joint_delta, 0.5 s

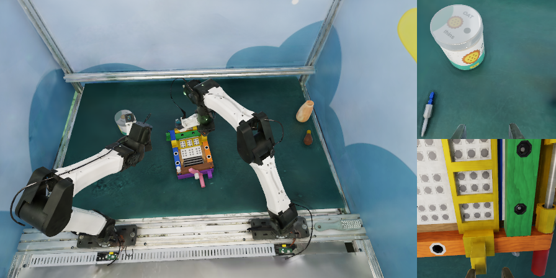R joints 34 133 122 -78 -1 -64, 380 -51 97, 1 2 -100, 99 13 2, 20. L joints -30 80 42 -12 -32 -30, 342 214 120, 74 19 -65, 23 -97 -3, 34. Camera -196 -40 946, 54 -3 -84, -5 -100 0

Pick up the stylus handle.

R289291202744470669499 L778469327697740721496
